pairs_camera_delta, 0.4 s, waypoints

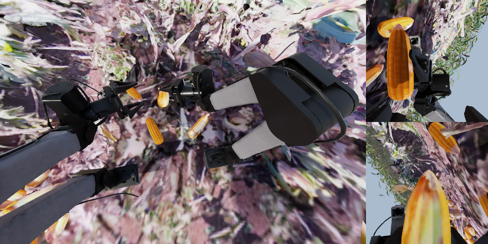R -82 -124 525, -93 -7 36, 21 70 68, 45. L -166 -100 430, 78 -47 41, -4 -70 -71, 78. Camera 715, 7 -26 -96

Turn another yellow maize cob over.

R: position x=-10 y=-35 z=-31 rotation rx=+2.1 ry=-7.6 rz=+3.4 grip=-12 | L: position x=+11 y=-5 z=-2 rotation rx=+1.0 ry=+0.4 rz=+1.4 grip=+1
